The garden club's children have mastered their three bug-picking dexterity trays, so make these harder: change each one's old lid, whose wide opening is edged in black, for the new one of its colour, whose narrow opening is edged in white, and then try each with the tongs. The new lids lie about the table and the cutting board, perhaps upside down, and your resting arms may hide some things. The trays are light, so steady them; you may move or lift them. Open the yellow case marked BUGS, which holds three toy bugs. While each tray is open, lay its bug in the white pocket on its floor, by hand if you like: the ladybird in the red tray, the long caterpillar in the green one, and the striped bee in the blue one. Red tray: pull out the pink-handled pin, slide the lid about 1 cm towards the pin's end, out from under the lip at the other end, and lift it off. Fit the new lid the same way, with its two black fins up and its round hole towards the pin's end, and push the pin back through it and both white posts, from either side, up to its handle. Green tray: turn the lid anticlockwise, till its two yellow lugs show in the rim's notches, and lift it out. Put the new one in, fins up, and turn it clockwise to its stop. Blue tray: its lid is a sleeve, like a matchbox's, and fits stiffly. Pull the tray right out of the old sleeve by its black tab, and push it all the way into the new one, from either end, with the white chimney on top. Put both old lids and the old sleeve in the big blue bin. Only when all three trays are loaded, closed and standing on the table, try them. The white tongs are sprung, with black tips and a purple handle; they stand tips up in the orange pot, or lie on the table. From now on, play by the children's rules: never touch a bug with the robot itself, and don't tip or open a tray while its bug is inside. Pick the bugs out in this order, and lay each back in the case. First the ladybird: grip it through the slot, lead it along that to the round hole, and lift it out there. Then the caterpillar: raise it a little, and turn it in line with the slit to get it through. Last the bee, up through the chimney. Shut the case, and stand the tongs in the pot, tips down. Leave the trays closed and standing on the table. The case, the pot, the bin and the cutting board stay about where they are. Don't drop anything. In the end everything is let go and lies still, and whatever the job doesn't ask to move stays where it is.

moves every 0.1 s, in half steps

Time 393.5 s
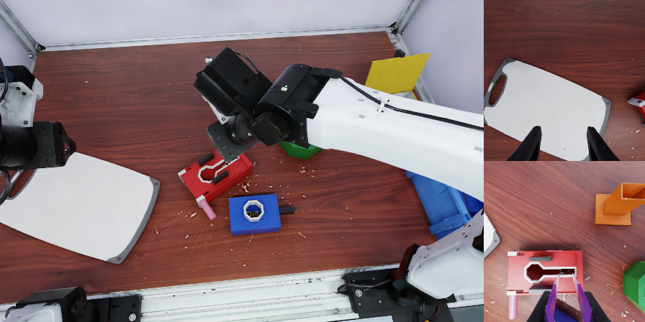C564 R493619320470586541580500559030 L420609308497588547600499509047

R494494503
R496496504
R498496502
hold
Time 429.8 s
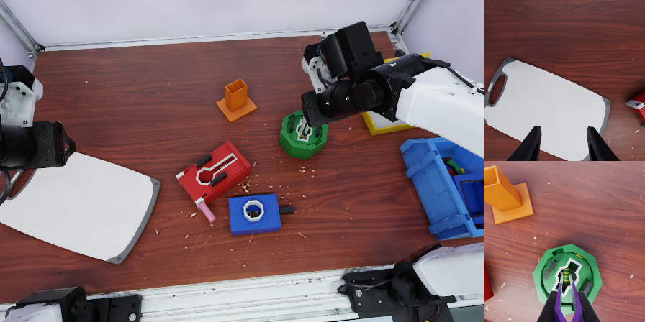C564 R537625341483586548595501533018 L420609308497588547600499510047

hold
hold
hold
hold
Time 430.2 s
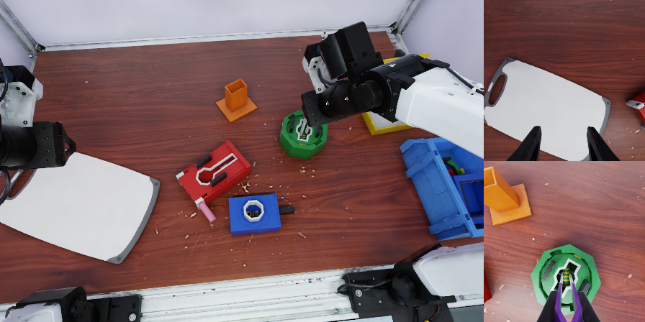C564 R538626341484586549595500532018 L420609308497588547600499510047

hold
R500500500500512500500
R502500500500524502500
R502500502500534502500
R506500503498540502500
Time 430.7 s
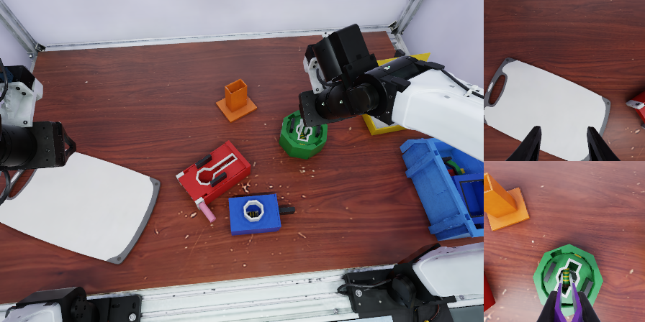C564 R537625341488585551597501523018 L420609308497588547600499510047

R508502503498544500500
R510502505496546500500
R509502507496548500500
R509504507496548498500
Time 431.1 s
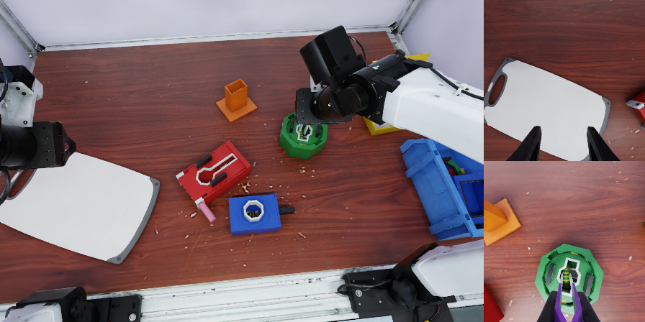C564 R537625341497585552600502502018 L420609308497588547600499510047

R512504505496548498500
R512506503496548498500
R514506503496536496500
R512506503496524496500
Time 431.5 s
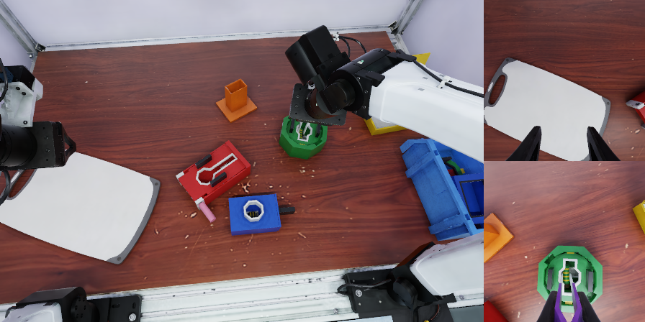C564 R537625341506585552599503484018 L420609308497588547600499510047

R512506503497514494500
R508504503497508494500
R506504505497504494500
R504504504497502494500
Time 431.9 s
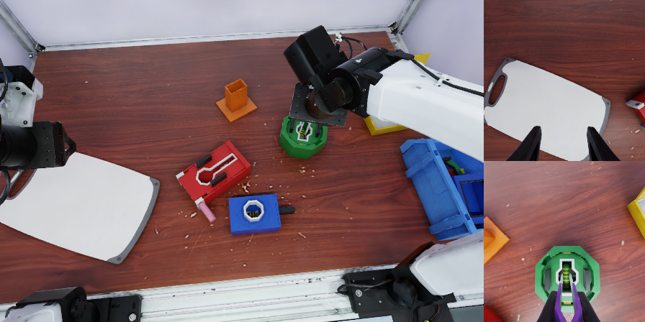C564 R538625342509586551598502480018 L420609308497588547600499510047

R504504504
R504504500
hold
hold
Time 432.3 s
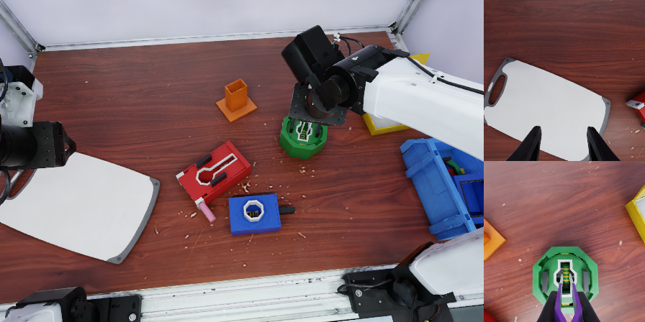C564 R538626342511586550598500479018 L420609308497588547600499510047

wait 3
R500494502
R498488500
R498484500
R500482498
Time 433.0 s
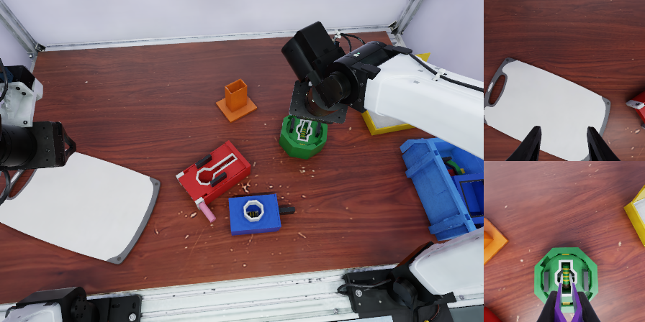C564 R538624342511586550598500479018 L420609308497588547600499510047

R500490496
R500494496
R500498496
R500496498
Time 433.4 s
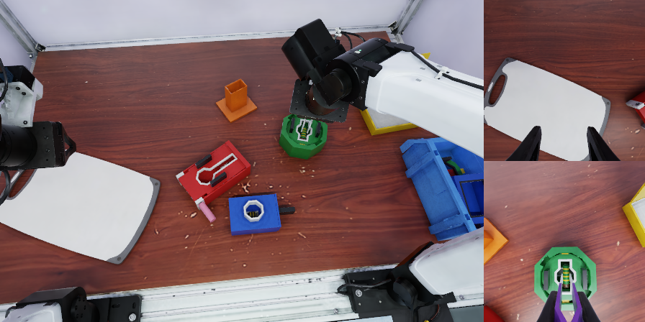C564 R538623342511586550598499479018 L420609308497588547600499510047

hold
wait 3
R500492500
R498486500504500502500
R498480500
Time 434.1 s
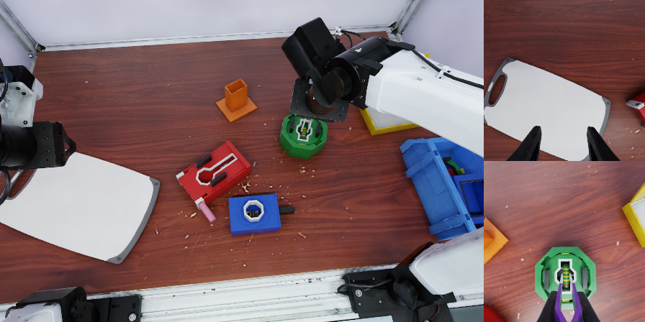C564 R538623342511586550598499479018 L420609308497588547600499510047

R500478500
R500472500
R502470498
R504464496
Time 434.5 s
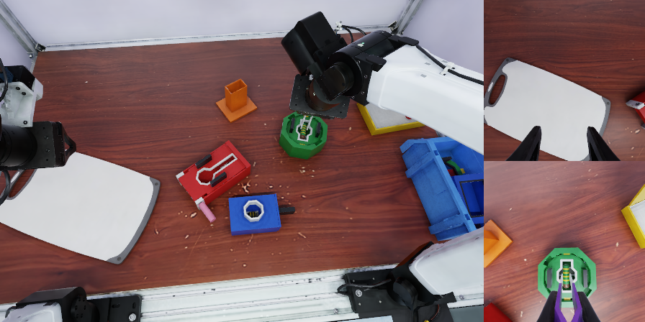C564 R538620342511586550598500479018 L420609308497588547600499510047

R504458496
R504464496
R504474496
R507488493
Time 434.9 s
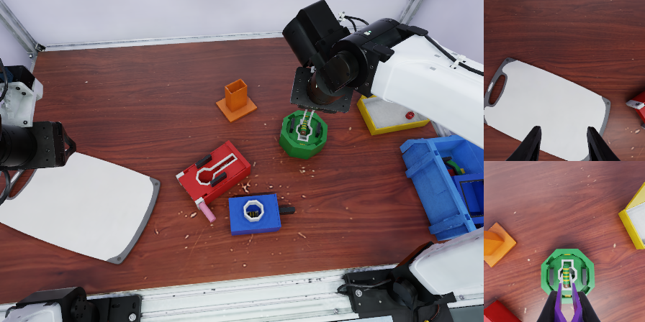C564 R537616342511586550598500479018 L420609308497588547600499510047

R507490493
R505490494
R504490496
R502490498
